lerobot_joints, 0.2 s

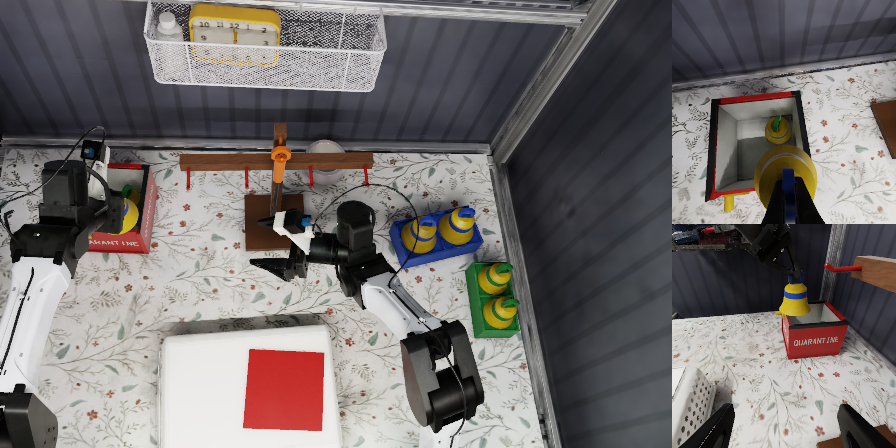R joints 17 116 74 21 -60 -18, 439 -11 186, 18 97 -17, 98 -19 0, 75. L joints -5 106 98 -38 1 5, 511 259 224, 69 -9 -72, -15 -99 -1, 8. Camera 2 -2 1205, 42 -13 -90, -6 -99 12
{"right_j1.pos": 17.0, "right_j2.pos": 115.9, "right_j3.pos": 74.3, "right_j4.pos": 21.2, "right_j5.pos": -60.3, "right_j6.pos": -18.3, "right_grip.pos": 82, "left_j1.pos": -4.9, "left_j2.pos": 106.1, "left_j3.pos": 98.1, "left_j4.pos": -38.1, "left_j5.pos": 1.2, "left_j6.pos": 4.6, "left_grip.pos": 9}

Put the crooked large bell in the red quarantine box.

{"right_j1.pos": 16.9, "right_j2.pos": 116.1, "right_j3.pos": 74.6, "right_j4.pos": 20.7, "right_j5.pos": -60.4, "right_j6.pos": -18.4, "right_grip.pos": 82, "left_j1.pos": -2.2, "left_j2.pos": 109.1, "left_j3.pos": 101.3, "left_j4.pos": -35.6, "left_j5.pos": -0.3, "left_j6.pos": 1.7, "left_grip.pos": 0}
